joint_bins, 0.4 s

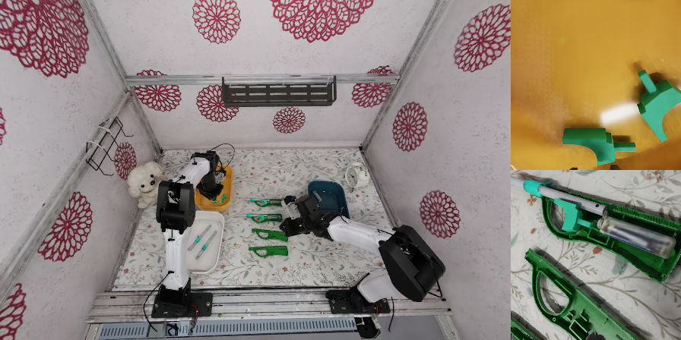R joints 35 86 41 -9 -19 24, 258 -59 55, 28 57 -77, 37 -80 -46, 0. L joints -9 128 107 -70 -1 19, 416 244 32, -6 3 -100, -47 -88 0, 18. Camera -121 56 880, 64 -1 -77, -2 -100 0

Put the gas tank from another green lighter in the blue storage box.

116 137 138 126 110 79 61 121 106 125 120 141 163 93
